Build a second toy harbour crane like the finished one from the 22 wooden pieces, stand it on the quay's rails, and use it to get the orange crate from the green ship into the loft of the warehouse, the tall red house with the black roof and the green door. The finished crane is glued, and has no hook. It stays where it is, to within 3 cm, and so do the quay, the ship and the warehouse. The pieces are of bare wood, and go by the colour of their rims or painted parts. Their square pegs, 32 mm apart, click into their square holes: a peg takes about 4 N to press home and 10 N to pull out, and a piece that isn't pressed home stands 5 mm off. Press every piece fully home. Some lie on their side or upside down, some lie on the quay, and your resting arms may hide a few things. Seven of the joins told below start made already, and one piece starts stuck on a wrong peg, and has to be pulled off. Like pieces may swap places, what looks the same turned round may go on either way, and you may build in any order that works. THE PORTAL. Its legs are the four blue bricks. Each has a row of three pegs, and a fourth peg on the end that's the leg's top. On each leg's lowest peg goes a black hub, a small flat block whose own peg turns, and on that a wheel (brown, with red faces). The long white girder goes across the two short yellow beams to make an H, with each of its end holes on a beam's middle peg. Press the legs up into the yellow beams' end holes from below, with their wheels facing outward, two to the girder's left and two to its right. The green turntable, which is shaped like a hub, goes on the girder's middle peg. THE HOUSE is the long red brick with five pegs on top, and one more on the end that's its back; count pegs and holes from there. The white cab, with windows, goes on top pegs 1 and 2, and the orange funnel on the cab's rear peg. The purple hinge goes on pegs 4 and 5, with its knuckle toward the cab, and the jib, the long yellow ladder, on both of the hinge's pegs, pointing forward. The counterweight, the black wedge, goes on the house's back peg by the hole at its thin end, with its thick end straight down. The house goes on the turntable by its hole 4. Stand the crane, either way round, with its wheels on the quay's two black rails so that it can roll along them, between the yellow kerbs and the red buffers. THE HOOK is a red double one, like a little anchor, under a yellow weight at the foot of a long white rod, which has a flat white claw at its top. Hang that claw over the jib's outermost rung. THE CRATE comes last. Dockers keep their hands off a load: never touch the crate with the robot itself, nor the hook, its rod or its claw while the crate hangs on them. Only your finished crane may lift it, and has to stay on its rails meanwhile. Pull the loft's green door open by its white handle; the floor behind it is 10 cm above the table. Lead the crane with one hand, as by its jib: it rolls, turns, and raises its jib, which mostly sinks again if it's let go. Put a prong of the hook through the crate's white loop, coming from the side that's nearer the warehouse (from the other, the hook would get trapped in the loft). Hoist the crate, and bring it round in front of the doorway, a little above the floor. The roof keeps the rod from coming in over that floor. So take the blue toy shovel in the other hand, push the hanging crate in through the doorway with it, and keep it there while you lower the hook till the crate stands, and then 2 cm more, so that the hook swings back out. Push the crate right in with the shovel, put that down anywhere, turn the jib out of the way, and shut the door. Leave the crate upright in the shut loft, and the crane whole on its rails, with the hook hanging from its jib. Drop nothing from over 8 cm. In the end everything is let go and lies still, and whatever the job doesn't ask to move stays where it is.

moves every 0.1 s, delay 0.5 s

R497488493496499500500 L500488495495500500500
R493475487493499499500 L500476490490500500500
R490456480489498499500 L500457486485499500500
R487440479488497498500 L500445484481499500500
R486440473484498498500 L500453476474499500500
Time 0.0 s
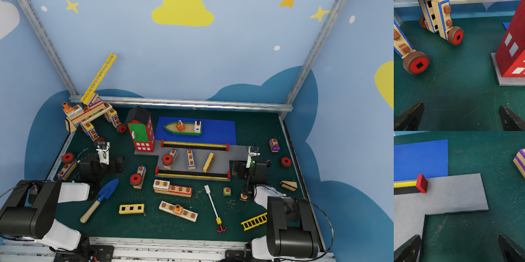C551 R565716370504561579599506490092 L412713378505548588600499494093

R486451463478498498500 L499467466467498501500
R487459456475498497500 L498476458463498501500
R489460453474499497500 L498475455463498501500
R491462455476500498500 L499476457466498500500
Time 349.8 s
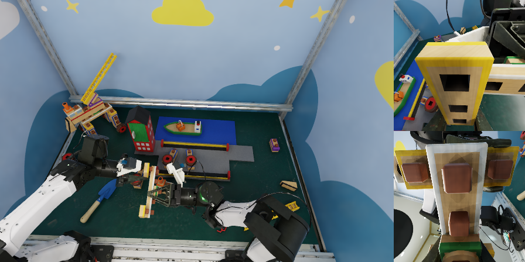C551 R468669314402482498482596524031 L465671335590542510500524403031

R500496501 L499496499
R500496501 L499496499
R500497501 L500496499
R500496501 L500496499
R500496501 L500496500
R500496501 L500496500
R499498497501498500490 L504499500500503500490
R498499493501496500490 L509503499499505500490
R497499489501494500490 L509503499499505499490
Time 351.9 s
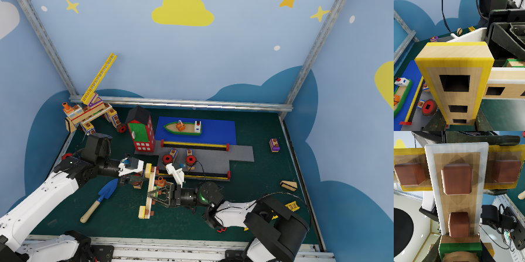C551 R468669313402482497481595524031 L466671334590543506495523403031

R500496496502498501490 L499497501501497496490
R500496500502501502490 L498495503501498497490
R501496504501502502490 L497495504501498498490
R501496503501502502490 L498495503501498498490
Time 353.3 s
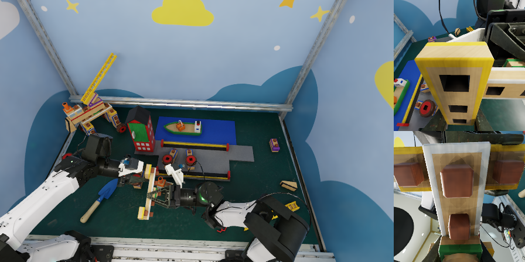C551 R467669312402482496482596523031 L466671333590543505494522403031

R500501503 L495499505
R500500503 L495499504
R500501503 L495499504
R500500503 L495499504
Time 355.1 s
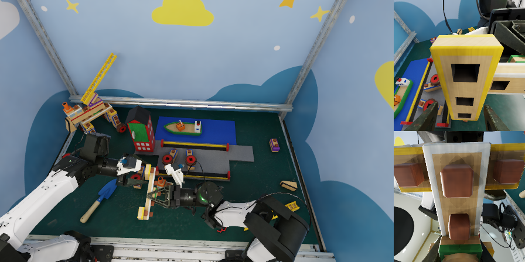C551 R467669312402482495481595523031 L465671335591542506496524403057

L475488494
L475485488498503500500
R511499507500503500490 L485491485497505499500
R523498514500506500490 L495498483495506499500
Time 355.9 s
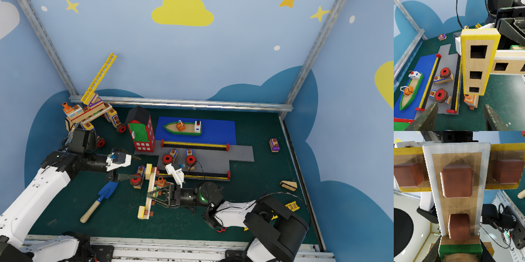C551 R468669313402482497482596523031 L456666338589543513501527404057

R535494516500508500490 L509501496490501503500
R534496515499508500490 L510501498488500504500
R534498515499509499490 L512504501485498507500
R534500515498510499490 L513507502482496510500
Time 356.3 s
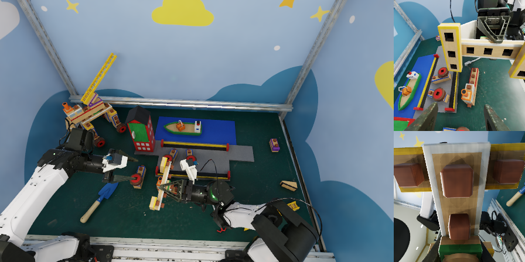C551 R478670321402482510485596525031 L455667336590543510498526404057

R533500515498509499490 L513509503482495511500
R533500516497510499490 L512510504481493512500
R534501517497510498490 L511512505481491513500
R533501516497510498490 L512511506481491514500
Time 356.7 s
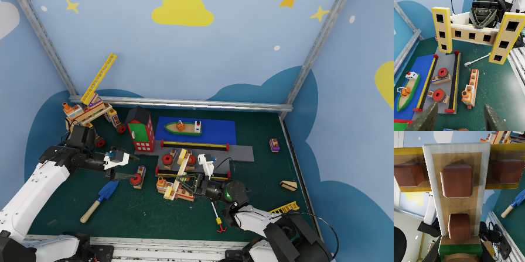C551 R491667328405480523487595529031 L456665337589544508497523403057

R533501517497510499490 L512512507482490515500
R532503517496510499490 L512513507482489515500
R531504517496509499490 L511513506483489515500
R532502517497509499490 L510514507484487515500
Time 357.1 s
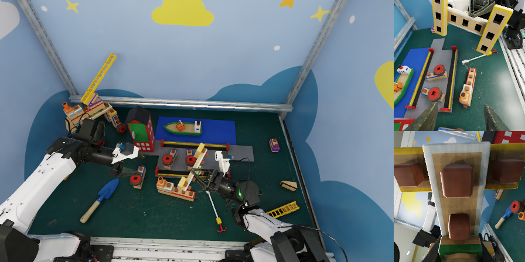C551 R503666335410479538491595532031 L460666340585552505499512401057

R533501517497509499490 L511514509485486515500
R531499517498509499490 L510514508486486515500
R529498517498508500490 L512516512486484517500
R529496518499507500490 L514517516486481518500
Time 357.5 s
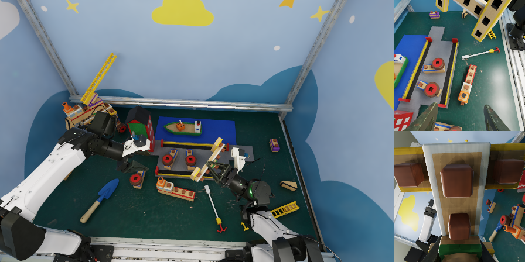C551 R516665342417480552497595532031 L465667345578562504506500400057

R518493513500503500490 L516521520487479519500
R507489506 L515524523488476519500
R498487500504497499490 L512528526489474519500
R497488499504497499490 L511530529491473519500
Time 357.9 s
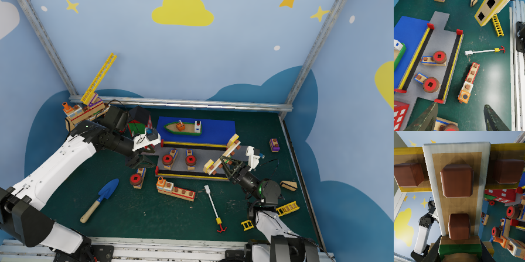C551 R528666347425481564502595530031 L469668349570571506517491402057

R496489500503497499490 L505523519494480515500
R497489501503498499490 L502525519495480513500
R497489501503498499490 L501527521496479513500
R497490501503498499490 L503524520497482511500
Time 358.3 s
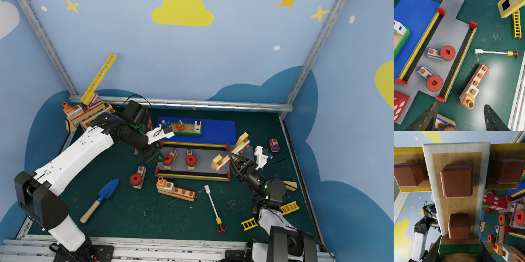C551 R535668351430483570503596527031 L476673357558581509536485408057

R497490501503498499490 L503530522496480512500
R498490501503498499490 L501532523496478512500
R498490501502498499490 L499531526496475512500
R497490501502498499490 L497531524496473512500
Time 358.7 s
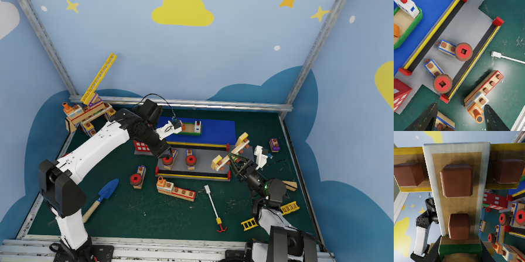C551 R535667351430483569503596527031 L479679366545588515555486417057

R497490501502498499490 L495531519495472512500
R497490501502498499490 L493530515495472512500
R498490501502498499490 L492532512495472512500
R498490501502498499490 L491534510496473512500
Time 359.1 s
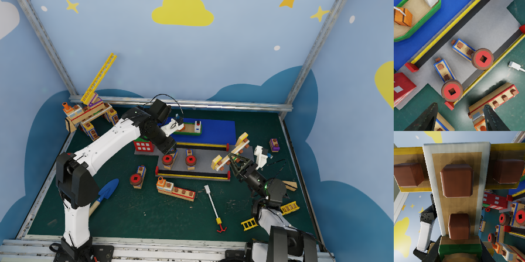C551 R535667351430483569503596527031 L481687374534592520570489430057

R497490501502498499490 L492528503496479510500
R497490501502498499490 L494526499497486509500
R497491501 L497523496499491507500
R498491501 L498522496500494506500
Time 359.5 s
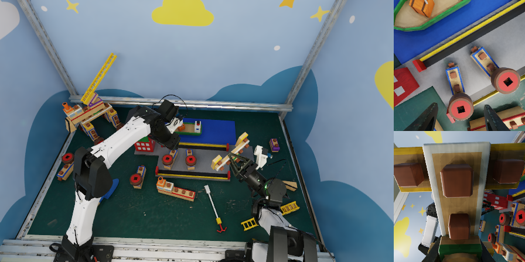C551 R535667351430483569503596527031 L480696383522595523586492450057

R498491501 L499524495499496506500
R497491501 L499521494499497506500
R497491501 L501518495500498506500
R497491501 L500521494499498506500
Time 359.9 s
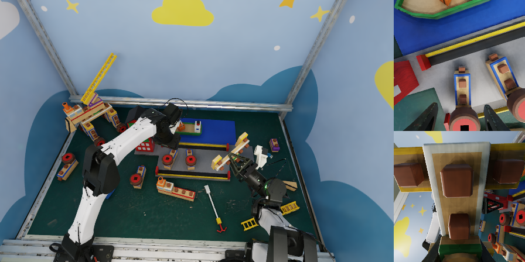C551 R535667351430483569503596528031 L478703387513596523594495467057

R498491501 L499522493499499506500
R498491501 L500522493499499506500
R498491501 L499522493498499506500
R497491501 L500517493499499506500
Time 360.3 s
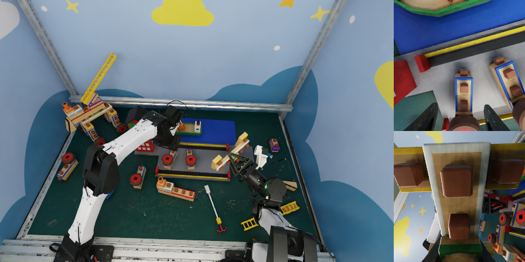C551 R535667351430483569503596528031 L478707388512596524595496470057

R497491501 L499516493499499506500
R498492500 L498516492498499507500
R498495500 L498515491498499507500
R498495500 L499513491498499506500
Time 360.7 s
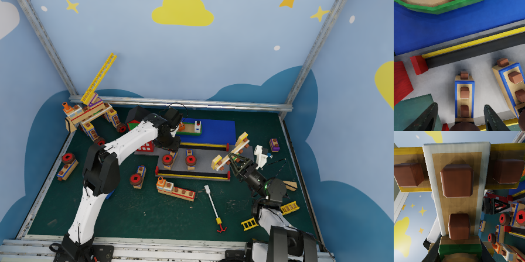C551 R535667351430483569503596528031 L478710388512596524595496470057

R498495500 L498513491498499506500
R498495500 L499513491498499506500
R498495500 L498513491498499507500
R498495500 L498513491498499507500
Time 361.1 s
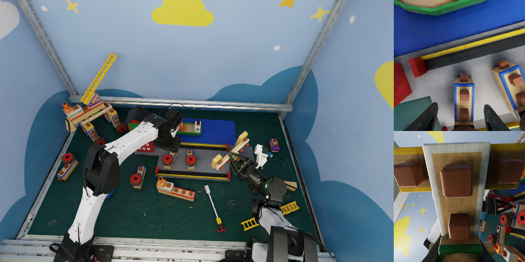C551 R535666351429482568503596529031 L479711388512596525595496470057

R499496500 L498513491498499507500
R499496500 L498513491498499507500
R499496500 L498513490498499506500
R498496500 L498514491498499506500
R498496500 L499513491497499506500
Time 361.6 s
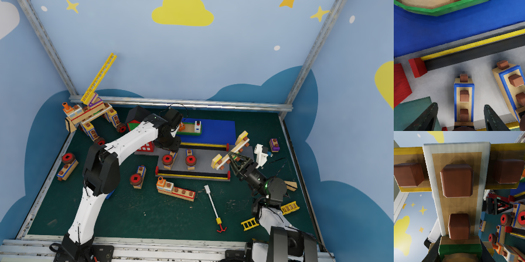C551 R535666351429482568503596529031 L479711388512596525595496470057

R499496500 L499510493498499505500
R499496501 L498509494498499505500
R499496501 L499506494499499504500
R499496500 L499505494499500504500
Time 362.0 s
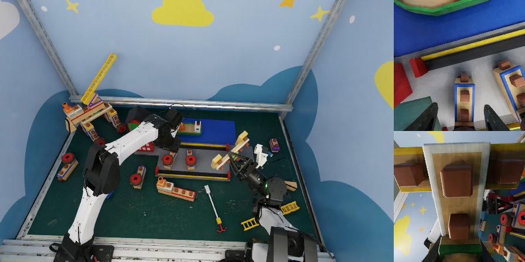C551 R535666351429482568503596529031 L479711388511596525595497470057

R499496500 L499505494499500504500
R499496500 L499505494499500504500
R499496500 L499505494499500504500
R499497500 L499505494499500504500
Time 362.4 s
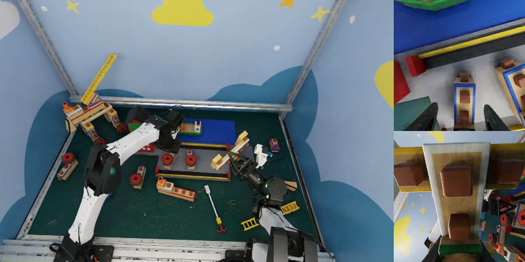C551 R535666351429482568503596529031 L478713388510596525595497470057

R499497500 L499505494498500504500
R499497500 L498505495498499503500
R499497500 L497505497
R498497500 L498502499
R498497500 L498501499
R499497500 L498501499
R500497501
